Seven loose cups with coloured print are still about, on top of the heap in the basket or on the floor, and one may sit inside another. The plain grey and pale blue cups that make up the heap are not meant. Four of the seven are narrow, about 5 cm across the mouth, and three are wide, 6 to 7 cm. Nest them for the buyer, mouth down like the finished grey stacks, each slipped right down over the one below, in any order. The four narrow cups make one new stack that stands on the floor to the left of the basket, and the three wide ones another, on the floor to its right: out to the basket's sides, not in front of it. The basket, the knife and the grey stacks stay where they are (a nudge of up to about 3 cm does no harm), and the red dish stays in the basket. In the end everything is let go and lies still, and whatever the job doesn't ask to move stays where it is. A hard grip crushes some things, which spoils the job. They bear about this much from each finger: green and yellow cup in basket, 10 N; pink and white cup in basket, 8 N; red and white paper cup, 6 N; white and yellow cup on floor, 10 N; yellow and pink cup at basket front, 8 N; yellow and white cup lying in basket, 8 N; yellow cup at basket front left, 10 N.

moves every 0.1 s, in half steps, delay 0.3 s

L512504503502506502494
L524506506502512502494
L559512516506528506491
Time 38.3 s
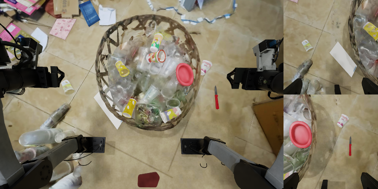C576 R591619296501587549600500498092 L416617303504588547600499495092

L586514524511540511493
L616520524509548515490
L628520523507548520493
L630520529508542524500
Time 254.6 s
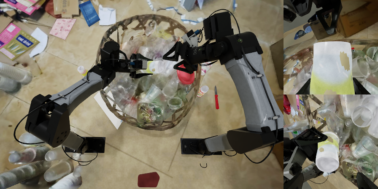C576 R526627315429569516567572485079 L512640317598521502495534406058

R500498494 L509512507
R500498494 L504506504
R500498494
R502498494
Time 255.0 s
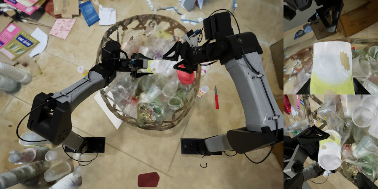C576 R526627315429569516567572485079 L513641318598521501494534406058

R502498494
R500496496
R502494496
R502492496
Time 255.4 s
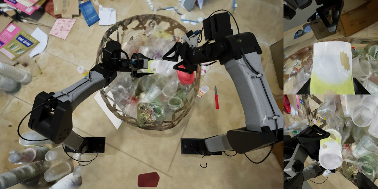C576 R526627315429569515567572484079 L513642318598521501494534406058

R502492496
R502492496
R502492496
R502492496
R500496498
hold
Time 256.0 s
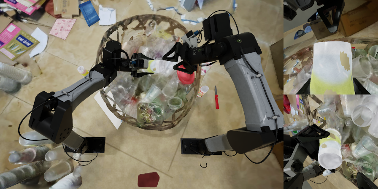C576 R526627315429569515567573485079 L513642318598521501494534406058

hold
hold
R492508501498500498500
R484516503
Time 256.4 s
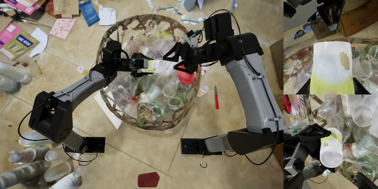C576 R526627314429568516567573487079 L513642318598521501494534406058

R468534506494498496500
R464544506490500495500
R467552510487502493500
R479552513487504491500
R485554515487506491500
R487550517489508491500
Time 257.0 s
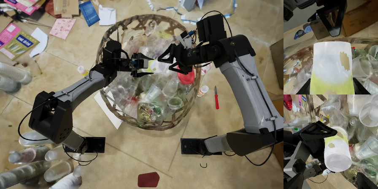C576 R520628314427567514567574490079 L513642318598521501494534406058

R487548515489508493500
R491546515489508491500
R493546513489506491500
R493542515489506493500
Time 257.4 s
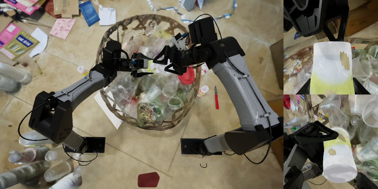C576 R516632314428568513567573489079 L513642318598521501494534406058

R493542515491506493476
R493544515491506493476
R493538513492506495489
R491530511492504497500
